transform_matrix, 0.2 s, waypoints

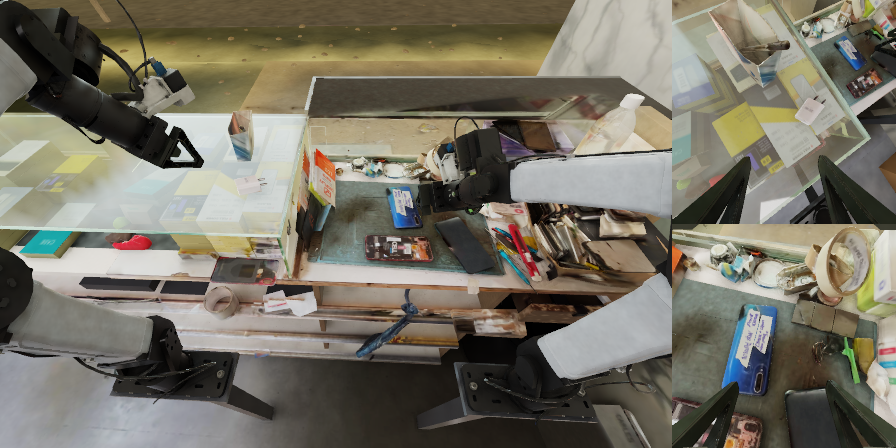R 387 -218 78, 61 14 -78, 21 -98 -1, 91. L 303 299 261, 42 -35 -84, -53 -84 9, 70. Camera -90 -1 549, 64 5 -77, 5 -100 -2
right matrix: 0.765 0.215 0.607 0.387 0.165 -0.977 0.138 -0.218 0.622 -0.006 -0.783 0.078; gripper: 0.091
left matrix: 0.739 -0.530 0.417 0.303 -0.405 -0.843 -0.354 0.299 0.539 0.093 -0.837 0.261; gripper: 0.070

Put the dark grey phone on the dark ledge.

right matrix: 0.697 0.330 0.636 0.356 0.249 -0.944 0.216 -0.233 0.672 0.008 -0.740 0.097; gripper: 0.092
left matrix: 0.647 -0.649 0.399 0.308 -0.475 -0.753 -0.455 0.283 0.596 0.105 -0.796 0.255; gripper: 0.069
